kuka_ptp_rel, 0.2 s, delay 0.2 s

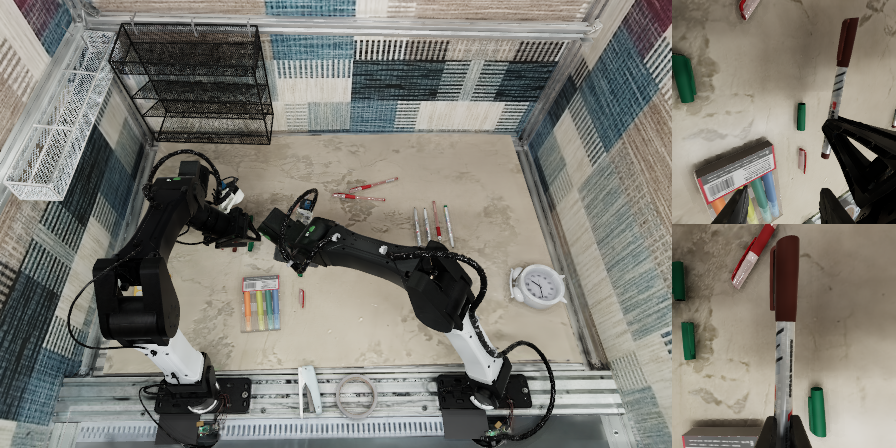R joints 59 126 105 -44 16 63, 315 116 81, 44 19 -88, -9 -96 -26, 9. L joints 1 96 75 -65 34 0, 319 218 131, 5 -55 -83, -2 -83 55, 42. Camera -142 30 980, 51 -2 -86, -2 -100 1

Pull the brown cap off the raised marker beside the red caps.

R: PTP_REL {A1 -5.34, A2 -9.94, A3 -15.70, A4 9.68, A5 -6.94, A6 -3.26}
R: GRIP(0.0)
L: PTP_REL {A1 -5.37, A2 4.17, A3 1.99, A4 8.02, A5 4.19, A6 -8.26}
L: GRIP(41.9)
